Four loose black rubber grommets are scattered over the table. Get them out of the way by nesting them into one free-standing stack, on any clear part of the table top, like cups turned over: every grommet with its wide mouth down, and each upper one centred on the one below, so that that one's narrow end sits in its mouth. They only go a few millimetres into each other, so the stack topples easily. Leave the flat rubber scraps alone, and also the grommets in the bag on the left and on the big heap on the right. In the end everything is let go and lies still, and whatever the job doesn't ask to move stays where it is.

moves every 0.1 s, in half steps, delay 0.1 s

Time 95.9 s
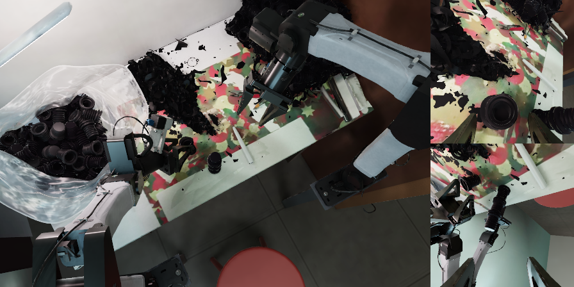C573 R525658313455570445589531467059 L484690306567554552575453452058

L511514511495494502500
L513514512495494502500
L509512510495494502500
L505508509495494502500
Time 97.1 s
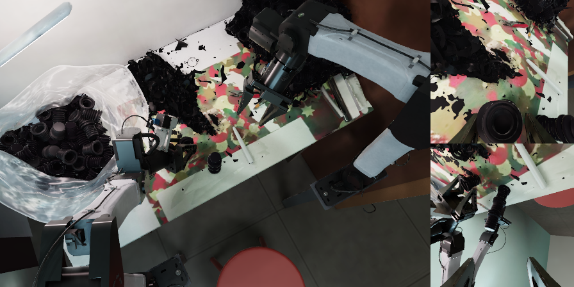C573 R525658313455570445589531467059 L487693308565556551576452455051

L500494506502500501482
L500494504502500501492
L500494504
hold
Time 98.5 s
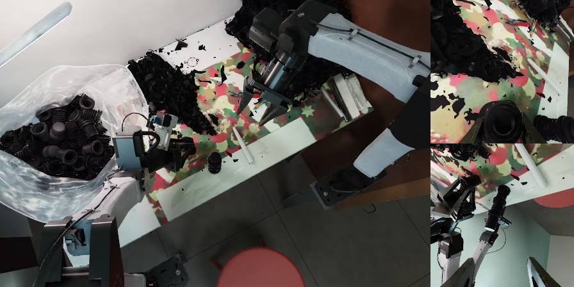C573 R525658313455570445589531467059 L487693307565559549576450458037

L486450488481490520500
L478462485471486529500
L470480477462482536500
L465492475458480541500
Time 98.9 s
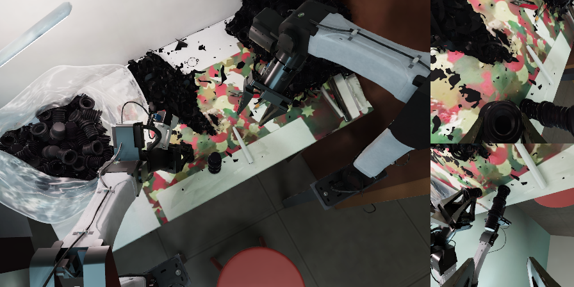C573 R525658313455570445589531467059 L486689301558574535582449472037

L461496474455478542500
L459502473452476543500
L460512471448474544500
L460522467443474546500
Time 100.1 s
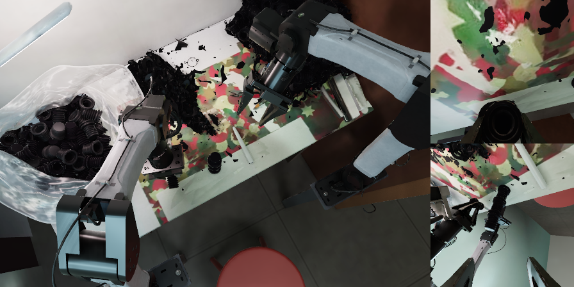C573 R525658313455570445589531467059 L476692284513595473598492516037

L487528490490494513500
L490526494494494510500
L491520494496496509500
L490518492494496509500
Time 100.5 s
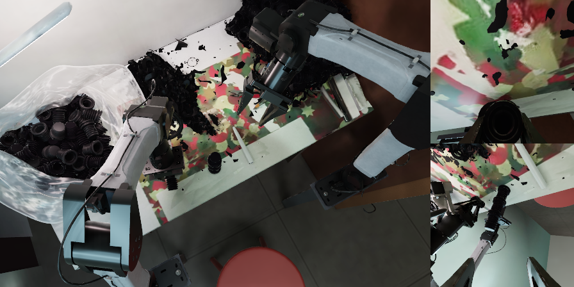C573 R525658313455570445589531467059 L475695283509594468598497519037

L491514490495496507500
L491514490495496507500
L491512490495496507500
L493512491495498507500
L493512491495498507500
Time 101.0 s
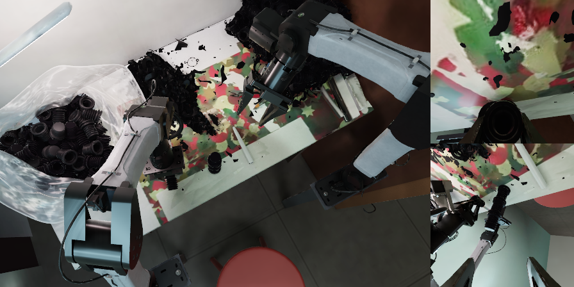C573 R525658313455570445589531467059 L475695284509594468598497519037

L495510491
L497506492
L500502496
hold
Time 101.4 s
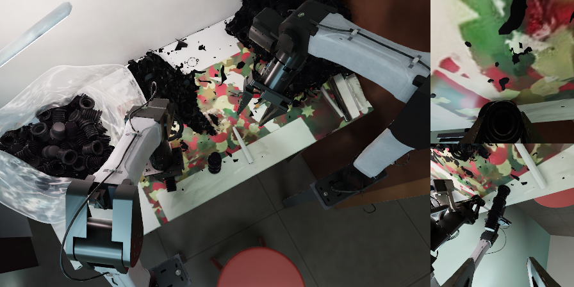C573 R525658313455570445589531467059 L474697283507594466598501521037

hold
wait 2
L500500500501500498520
L500500500501500498520
L500500500500500500512
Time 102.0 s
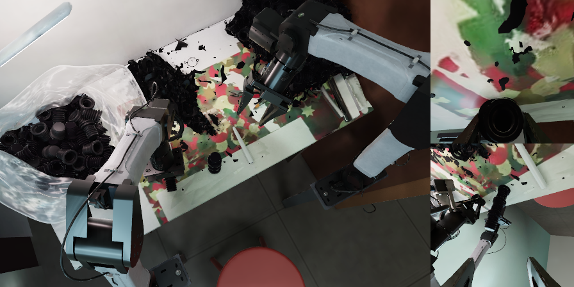C573 R525658313455570445589531467059 L474697282506594466598501520045

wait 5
L499486504
L499474508
L498452514504500500500
L499434523509500499500
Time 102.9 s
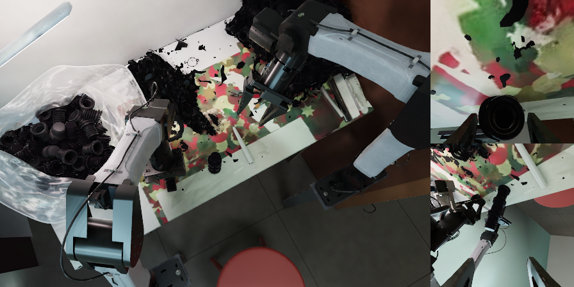C573 R525658313455570445589531467059 L474696282506593465598501520057

L502430516521500502500
L505430509533500503500
L510446485549500507500
L513468462556500510500
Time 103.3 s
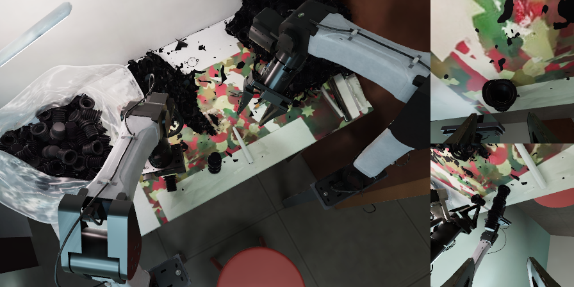C573 R525658313455570445589531467059 L475688283505596473598500520057

L513486447559498513500
L506494447562496516500
L497498458561492516500
L490498472556490516500
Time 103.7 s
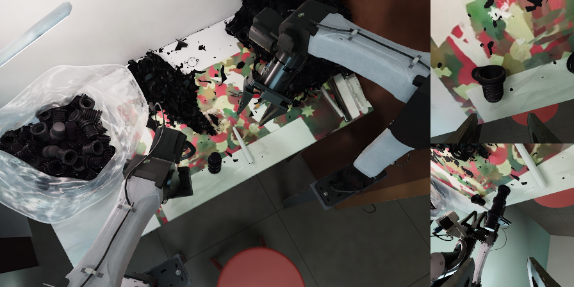C573 R525658313455570445589531467059 L479688276502600503599498516057

L482498486548490515500
L480496492542490515500
L479494498536490512500
L482494501533492509500
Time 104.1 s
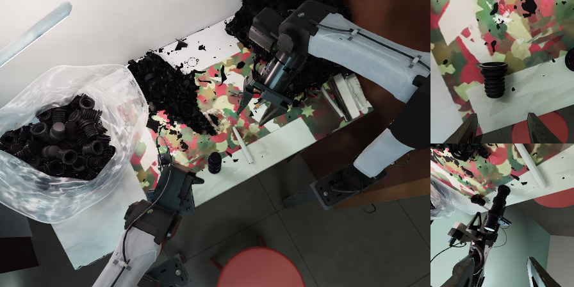C573 R525658313455570445589531467059 L479689272496594533599499517057

L483494504529494509500
L484492502525494508500
L485492505521494506500
L487490506519494506500
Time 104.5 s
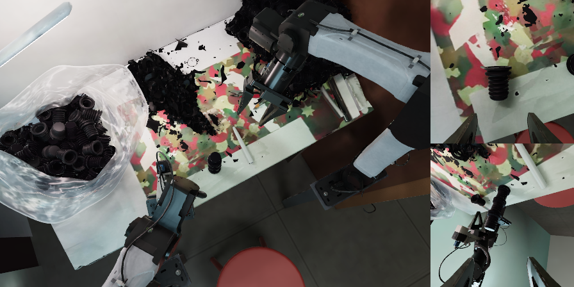C573 R525658313455570445589531467059 L477690272492589545598500518057

L490490504514496503500
L492490503510496502500
L494488504508498501500
L496490505506498500500
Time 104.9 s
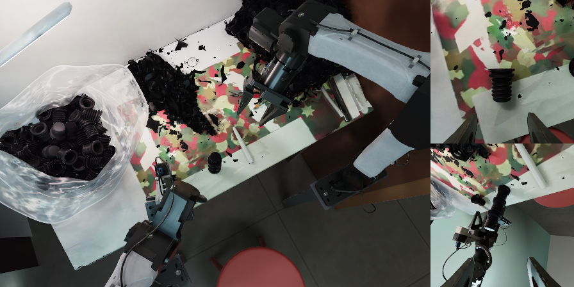C573 R525658313455570445589531467059 L476690272490587549598501519057

L497490503506498500500
L497492503
L497496501
hold
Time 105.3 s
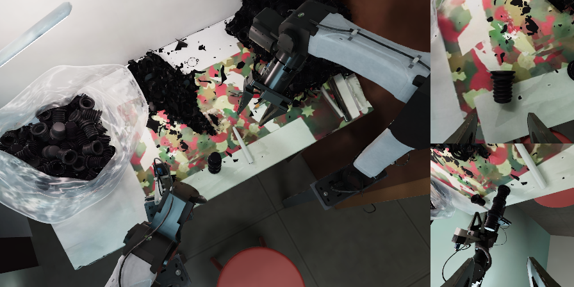C573 R525658313455570445589531467059 L476689273490586551598500519057

hold
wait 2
L499508508
L496518516
L493530519
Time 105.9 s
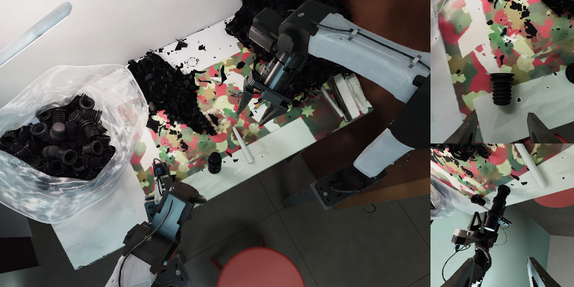C573 R525658313455570445589531467059 L476689273490585552598499520057

L490540513490502503500
L492540510490504503500
L497534507490506503500
L499532504491506501500
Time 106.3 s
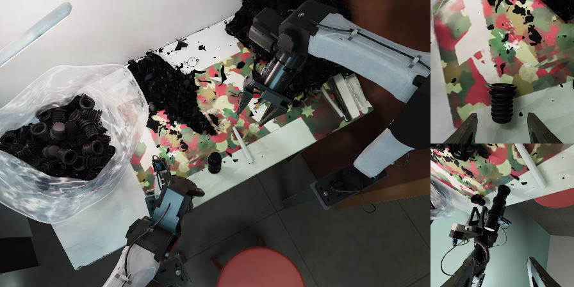C573 R525658313455570445589531467059 L475692277489584554598499522057

L499528504491506501500
L497526501491506501500
L499526502491506501500
L499528502491506501500
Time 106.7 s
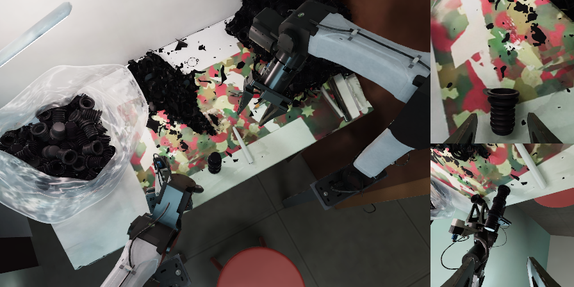C573 R525658313455570445589531467059 L475695279489584553598499522057

L500524500491506501500
L500520496492506499500
L501514496492506499500
L502514494492506499484
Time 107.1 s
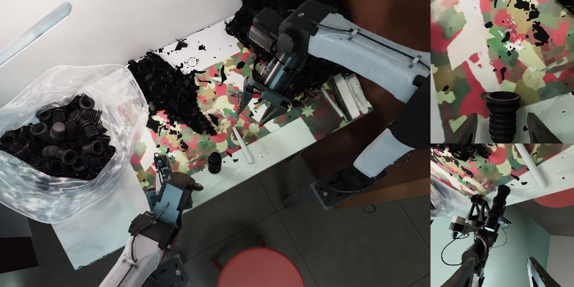C573 R525658313455570445589531467059 L475697280489584553598500521057

L501512496494504500484
L501512496494504500492
L501508496494504500500
L503504499
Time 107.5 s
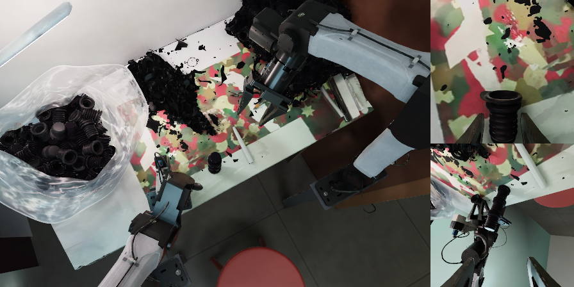C573 R525658313455570445589531467059 L475698279489585551598500520042

hold
L502500501500500500482
L499498502500500500482
L499498502500500500491
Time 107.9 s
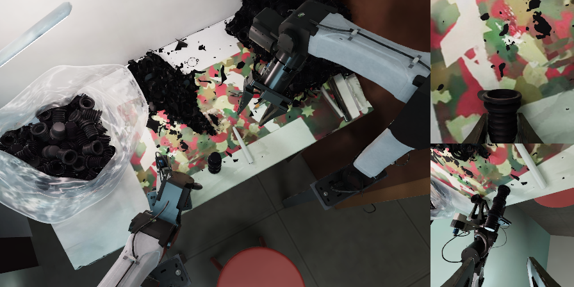C573 R525658313455570445589531467059 L475699279490586550598500519031

hold
hold
hold
L501496503502500501506
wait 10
L499498502
hold
L499486502
L499472502
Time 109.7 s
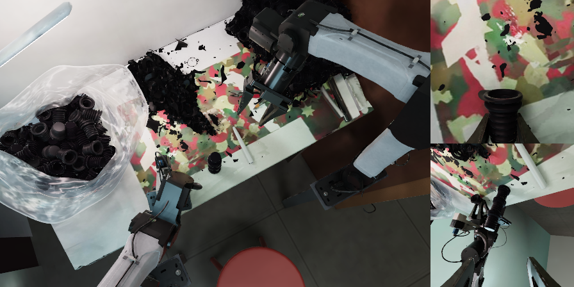C573 R525658313455570445589531467059 L474699279490586550598501519028

L505452504499494493500
L511436511497492486500
L522416515493486475500
L531406515486480466500
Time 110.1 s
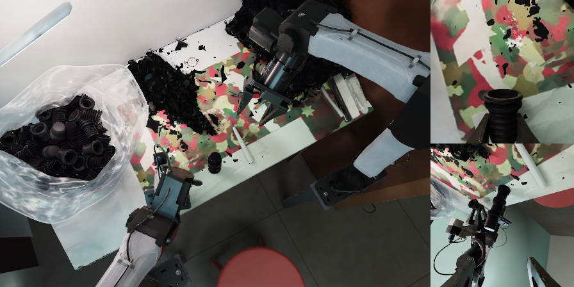C573 R525658313455570445589531467059 L474692278488589545598502521028

L545388518477472454500
L553380519470466445500
L561390520464462438500
L566400518461460435500
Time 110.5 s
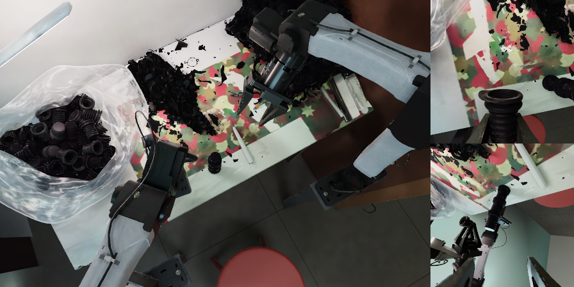C573 R525658313455570445589531467059 L477674280496594533594493532028

L569412515460460434500
L569418515457460435500
L570430513455460435500
L571440516454460432500
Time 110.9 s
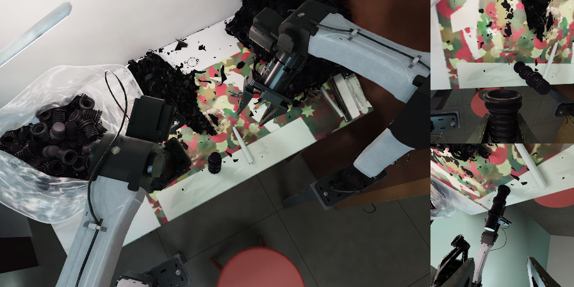C573 R525658313455570445589531467059 L485655283519598511580478556028

L572454514453460434500
L572462514451458433500
L570474513450458432500
L568482512448458432500
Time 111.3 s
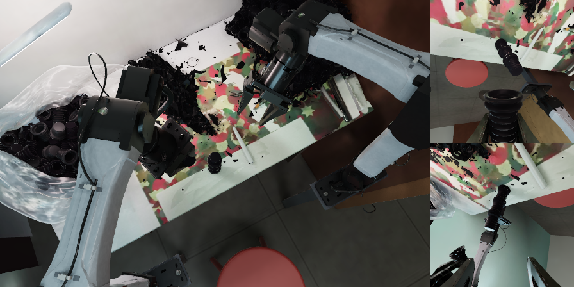C573 R525658313455570445589531467059 L493648286545589497559473576028

L568492514447458433500
L568498514445458433500
L561512509445460437500
L553522506446464442500
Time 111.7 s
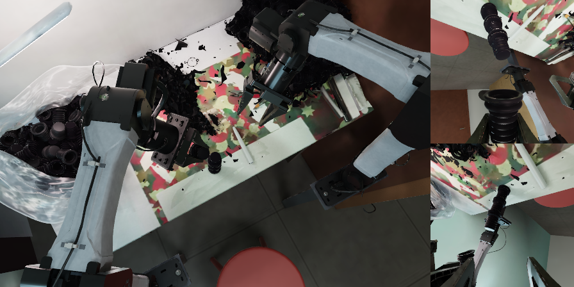C573 R525658313455570445589531467059 L501648289568572491536477590028

L543524505450468448500
L535524503454472454500
L528524500458476459500
L522524498462480465500
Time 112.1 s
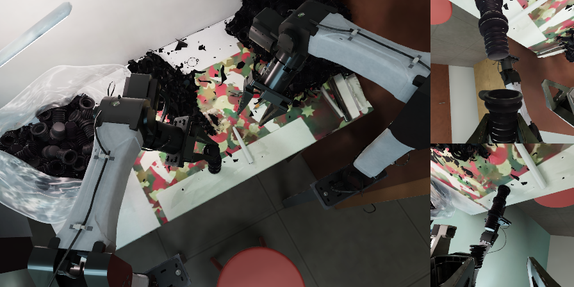C573 R525658313455570445589531467059 L506653291583556492519486597028

L516522498466484471500
L512522498469486475500
L506524496476490480500
L502524494479492483500
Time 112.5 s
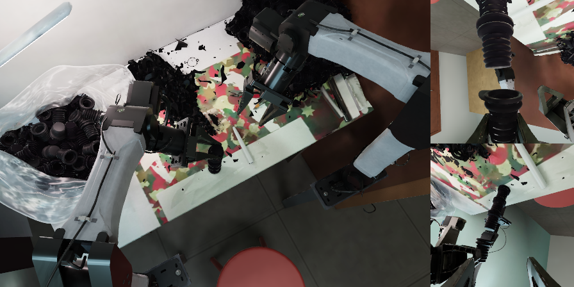C573 R525658313455570445589531467059 L508656292588548494511493599028

L502518494483494484500
L504512495484496485500
L505508493486496488500
L505506493486496488500
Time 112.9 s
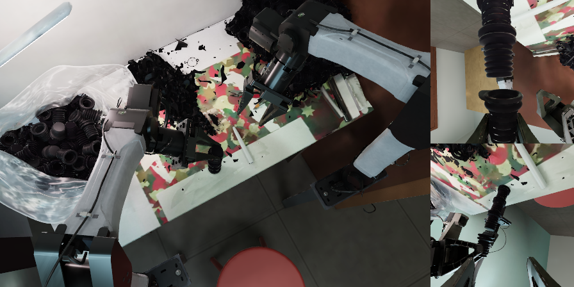C573 R525658313455570445589531467059 L508658293588546494509495599028

L503506493486496488500
L504506491486498488500
L504504495489498489500
L503500497492498493500
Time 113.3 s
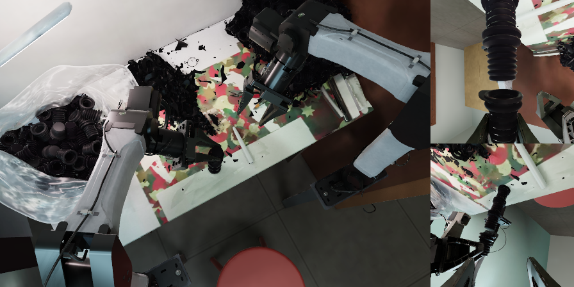C573 R525658313455570445589531467059 L508659292589544494508498600028

L501498498496498494500
hold
hold
hold
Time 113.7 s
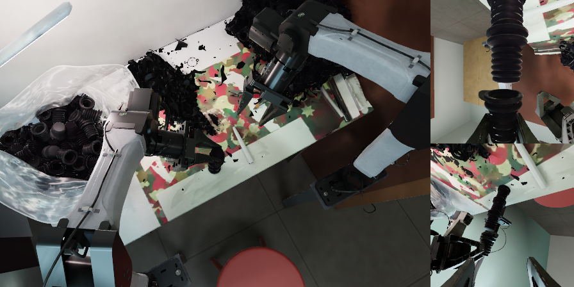C573 R525658313455570445589531467059 L508659292591541493507501600028

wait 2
L497504501
L494508504500498500500
L492510503
L494512504
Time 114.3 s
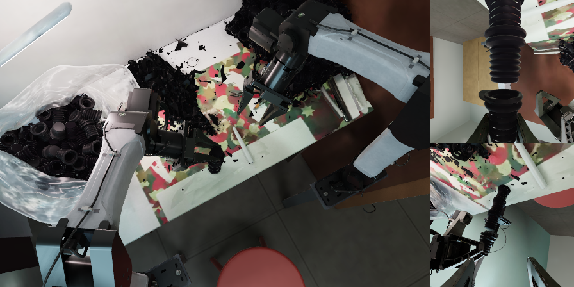C573 R525658313455570445589531467059 L508659292591540494507501600028

L497512501
L500510500
L500508500
hold
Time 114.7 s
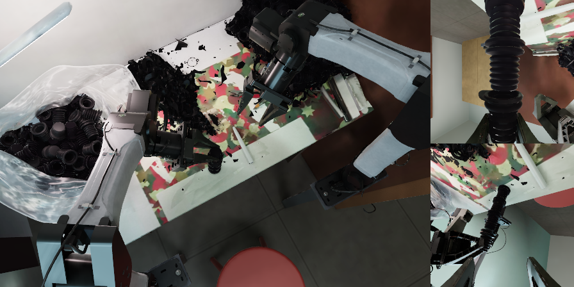C573 R525658313455570445589531467059 L507661292591540494506502600028

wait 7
L500502500
L500504500
L500506500498500499500
L500506500
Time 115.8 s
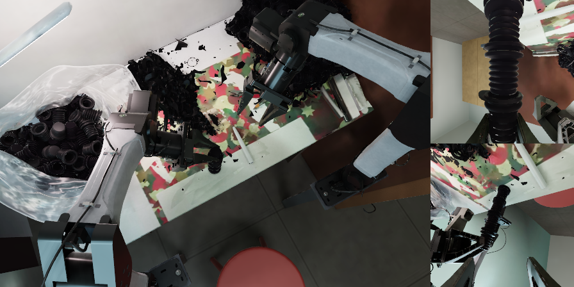C573 R525658313455570445589531467059 L507662292591540494506502600028

hold
hold
L500500500500500500514
L499500502500500500509
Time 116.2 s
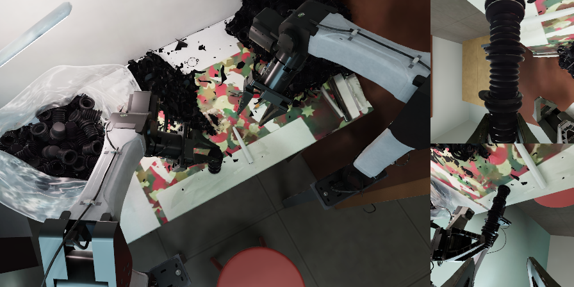C573 R525658313455570445589531467059 L507663292591540494506502600031

hold
hold
hold
hold
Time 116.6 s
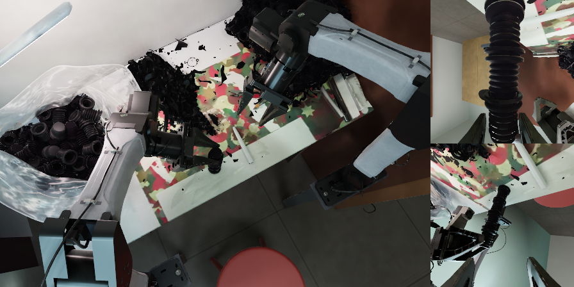C573 R525658313455570445589531467059 L507663292591540494506503600038

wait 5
L500498500502500501540
L500498500502500501540
L500498500500500500532
L500498500499500502513
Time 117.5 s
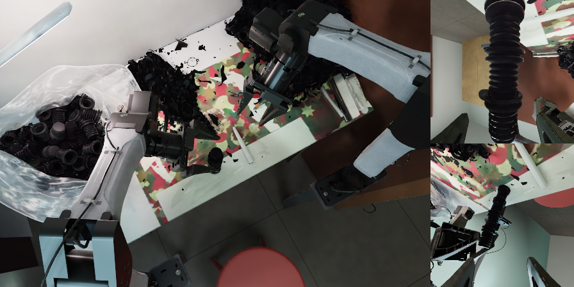C573 R525658313455570445589531467059 L507663292591540494506503600080

L500498500500500500506
hold
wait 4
L495496502
L490494503
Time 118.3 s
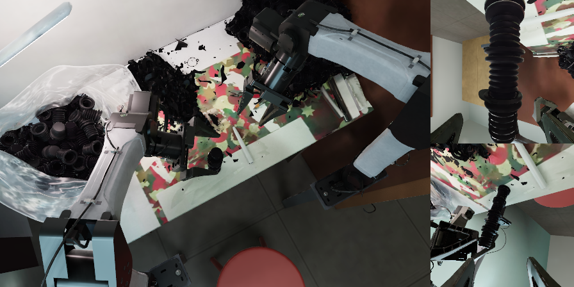C573 R525658313455570445589531467059 L507663292591540494506503600089

L486492503
L484494502
L481496503
L481496503504500501500
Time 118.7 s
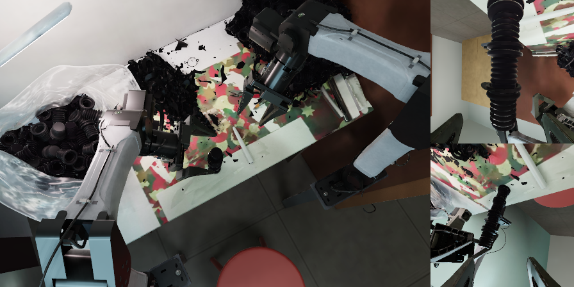C573 R525658313455570445589531467059 L505661293592540494505503600089

L477494504506500502500
L473492502
L468490504511502504500
L465494506516504509500
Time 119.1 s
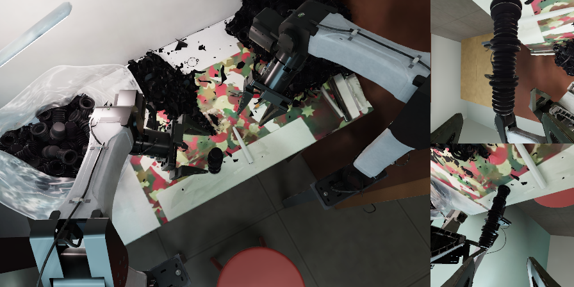C573 R525658313455570445589531467059 L501659293592539495504503600089

L475500503514504508500
L477502504517504511500
L478502500517504511500
L478498500517502511500
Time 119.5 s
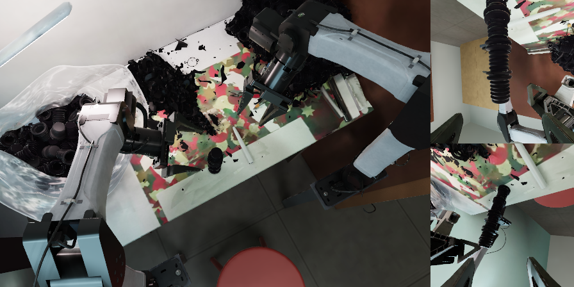C573 R525658313455570445589531467059 L497658294591542497505496600089

L479494498517502511500
L482490497517502511500
L485488494515502510500
L487484495517502511500
